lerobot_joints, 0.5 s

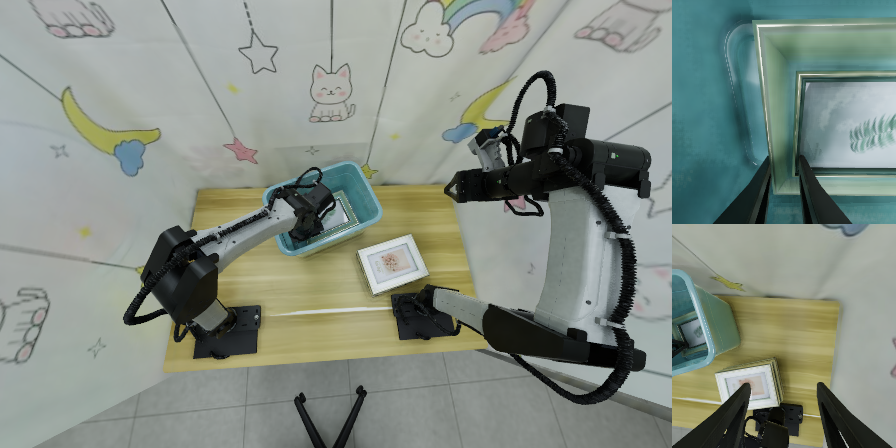R joints -13 79 96 -87 -10 -13, 269 -344 286, 38 8 -92, 4 -100 -7, 67. L joints -46 110 78 -56 -2 -67, 251 54 50, 5 -1 -100, 35 -94 2, 27. Camera 46 -1 722, 33 -6 -94, -7 -100 4
{"right_j1.pos": -13.0, "right_j2.pos": 78.9, "right_j3.pos": 96.1, "right_j4.pos": -86.6, "right_j5.pos": -9.5, "right_j6.pos": -13.1, "right_grip.pos": 71, "left_j1.pos": -46.3, "left_j2.pos": 109.6, "left_j3.pos": 77.9, "left_j4.pos": -56.1, "left_j5.pos": -1.7, "left_j6.pos": -66.9, "left_grip.pos": 29}

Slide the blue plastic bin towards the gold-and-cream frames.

{"right_j1.pos": -13.8, "right_j2.pos": 77.1, "right_j3.pos": 98.5, "right_j4.pos": -84.7, "right_j5.pos": -6.1, "right_j6.pos": -11.0, "right_grip.pos": 72, "left_j1.pos": -47.1, "left_j2.pos": 112.0, "left_j3.pos": 76.6, "left_j4.pos": -54.7, "left_j5.pos": -2.3, "left_j6.pos": -67.2, "left_grip.pos": 0}
